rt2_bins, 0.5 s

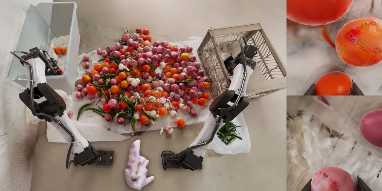R 562 -526 50, 49 -18 -85, -66 -71 -23, 54. L 391 501 44, -6 12 -99, 22 -97 -13, 43. Camera 53 -13 837, 34 0 -94, 4 -100 1

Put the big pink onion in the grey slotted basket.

0 127 128 129 129 128 128 76 128 128 128 128 128 128 93
